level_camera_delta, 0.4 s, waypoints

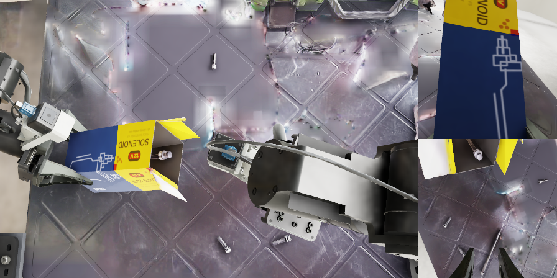R 67 558 94, -38 89 25, 37 -11 92, 30. L -178 654 136, 91 30 -29, -23 -23 -95, 56. Camera 710, -1 97 25, 100 1 0

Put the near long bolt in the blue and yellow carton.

R616605461510544537501 L500500500500500500496
